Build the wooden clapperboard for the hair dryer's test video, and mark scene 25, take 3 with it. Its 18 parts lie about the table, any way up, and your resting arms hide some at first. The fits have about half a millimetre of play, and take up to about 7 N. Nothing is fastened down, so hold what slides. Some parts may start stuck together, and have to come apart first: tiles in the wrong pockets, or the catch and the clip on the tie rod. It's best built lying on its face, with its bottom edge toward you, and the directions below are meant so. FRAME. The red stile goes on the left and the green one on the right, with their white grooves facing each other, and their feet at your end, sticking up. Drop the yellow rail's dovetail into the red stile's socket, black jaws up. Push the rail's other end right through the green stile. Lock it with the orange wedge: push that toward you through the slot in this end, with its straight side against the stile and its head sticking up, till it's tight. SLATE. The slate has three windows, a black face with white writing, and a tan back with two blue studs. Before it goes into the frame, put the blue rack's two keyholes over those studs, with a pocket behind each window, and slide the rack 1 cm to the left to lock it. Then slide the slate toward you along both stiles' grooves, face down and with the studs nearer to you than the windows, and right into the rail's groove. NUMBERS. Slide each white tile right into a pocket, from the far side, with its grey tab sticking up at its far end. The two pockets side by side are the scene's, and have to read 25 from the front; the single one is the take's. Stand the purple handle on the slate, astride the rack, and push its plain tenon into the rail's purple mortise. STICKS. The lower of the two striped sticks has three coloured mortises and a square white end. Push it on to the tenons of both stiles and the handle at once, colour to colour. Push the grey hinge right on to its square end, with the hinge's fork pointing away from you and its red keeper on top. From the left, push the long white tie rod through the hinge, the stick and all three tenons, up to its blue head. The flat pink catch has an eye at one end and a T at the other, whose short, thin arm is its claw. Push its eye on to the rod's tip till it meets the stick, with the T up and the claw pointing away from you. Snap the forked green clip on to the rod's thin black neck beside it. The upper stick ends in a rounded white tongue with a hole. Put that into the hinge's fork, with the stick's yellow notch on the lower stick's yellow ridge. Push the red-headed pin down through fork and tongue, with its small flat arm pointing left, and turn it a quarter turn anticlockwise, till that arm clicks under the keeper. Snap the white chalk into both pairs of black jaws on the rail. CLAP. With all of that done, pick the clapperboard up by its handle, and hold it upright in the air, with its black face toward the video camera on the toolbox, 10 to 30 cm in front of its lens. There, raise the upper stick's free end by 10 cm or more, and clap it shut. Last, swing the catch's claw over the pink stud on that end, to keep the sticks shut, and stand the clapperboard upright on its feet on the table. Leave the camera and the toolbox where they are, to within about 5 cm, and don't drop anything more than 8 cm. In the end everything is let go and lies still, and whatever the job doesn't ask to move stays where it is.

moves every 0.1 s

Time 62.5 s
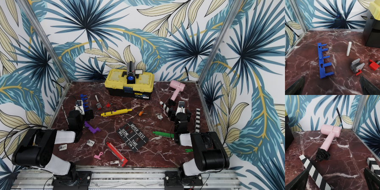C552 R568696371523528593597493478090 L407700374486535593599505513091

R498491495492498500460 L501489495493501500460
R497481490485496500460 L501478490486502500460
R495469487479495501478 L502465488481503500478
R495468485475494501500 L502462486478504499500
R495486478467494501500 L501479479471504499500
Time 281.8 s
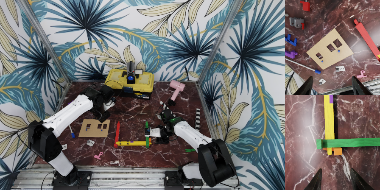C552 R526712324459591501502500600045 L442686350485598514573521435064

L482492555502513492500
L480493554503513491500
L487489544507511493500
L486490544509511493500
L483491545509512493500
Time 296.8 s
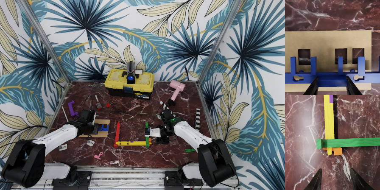C552 R526712324459591501502500600045 L427717344501592540600500497044

hold
hold
hold
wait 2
R490492508500499503460
R479485516500498506460
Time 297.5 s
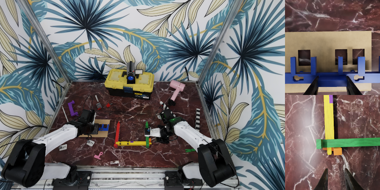C552 R525711325459591501501500600013 L427717344501592540600500497044

R469478524500498509475
R461477526500497511500
R459479523498496512500
R458481522498496513500
R456484522498496513500
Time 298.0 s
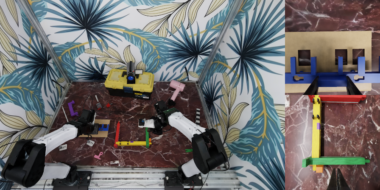C552 R513704336450586500498498600000 L427717344501592540600500497044

R454486522498495513500
R452487522498495514500
R451489523498495514500
R450490522498495514500
R449491521498494514500
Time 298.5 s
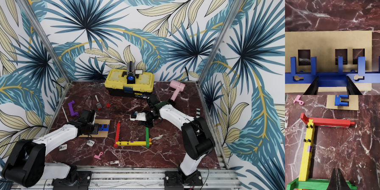C552 R498701345439579496492499600000 L427718344501592539600500497044

R448492520498494514500
R449493518498494514500
R449495517497494514500
R448497516497493513500
R447498515497493513500
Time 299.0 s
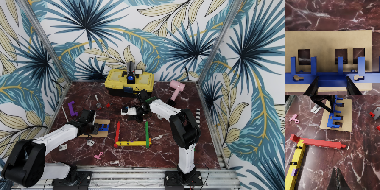C552 R481701353430571491486499599000 L427718343501592539600500497044

R447499514497493513500
R448502511496493513500
R448504511496492513500
R449506510496492512500
R449509508496492512500
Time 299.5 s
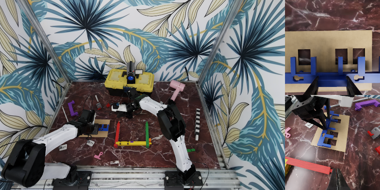C552 R463703359423562483478499598000 L427718343501592539600500497044

R450512506495492511500
R452513504495492511500
R465510501496494508500
R473513498496495507500
R479514498497496506500
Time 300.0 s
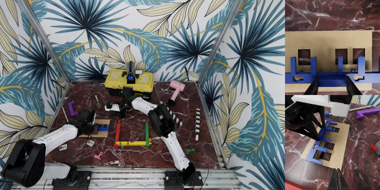C552 R450708362420555477472500596000 L427718343501592539600500497044

R479516500498496506500
R481518499498496505500
R485512497498496504500
R488510496498497504500
R490508496498497504500
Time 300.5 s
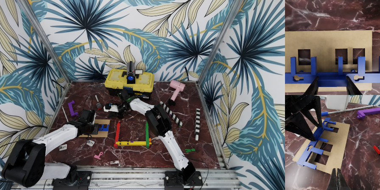C552 R447713363419553475470500596000 L427718343501592539600500497044

R491511496498498504500
R492514496498498503500
R492517495498498502500
R494519494497498502500
R494518493497498501500
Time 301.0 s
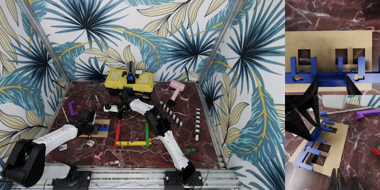C552 R446714364418552476471498596000 L427718343501592539600500497044

R495516493497498501500
R495514493497498501500
R495513492497497501500
R495513492497497501500
R496513492496498501500
